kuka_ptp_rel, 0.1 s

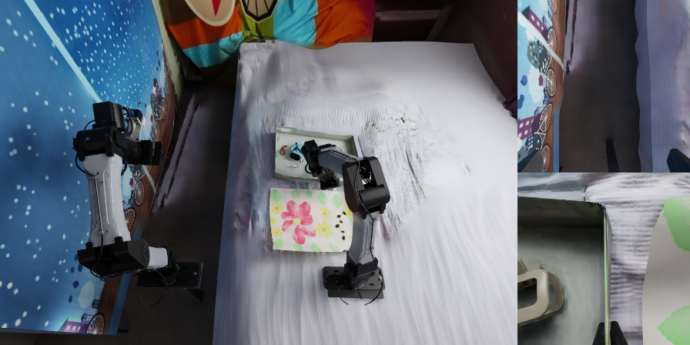R joints 18 116 76 -54 35 111, 358 -293 25, 12 -57 -82, -99 -2 -13, 6. L joints 13 76 98 -83 7 11, 275 351 311, 49 -1 -87, -1 -100 0, 95. Camera -196 5 981, 53 1 -85, 2 -100 0

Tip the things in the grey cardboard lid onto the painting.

R: PTP_REL {A1 -0.14, A2 -1.17, A3 2.00, A4 -2.22, A5 0.27, A6 -1.07}
R: GRIP(0.0)
